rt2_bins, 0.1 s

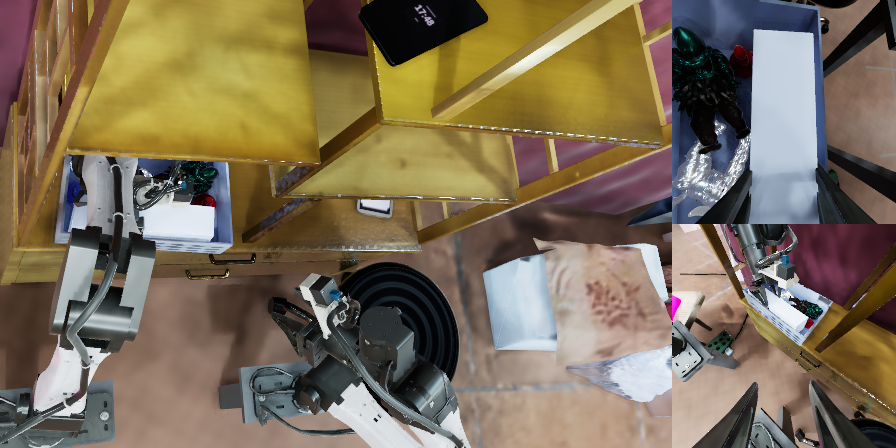R 132 -117 209, 61 48 -63, 62 -78 0, 50. L 311 76 63, -19 -50 -85, -98 8 17, 51. Camera 4 344 1217, 22 -47 -85, -11 -88 46

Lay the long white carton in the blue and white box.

0 128 128 128 128 128 128 115 128 128 128 128 128 128 122
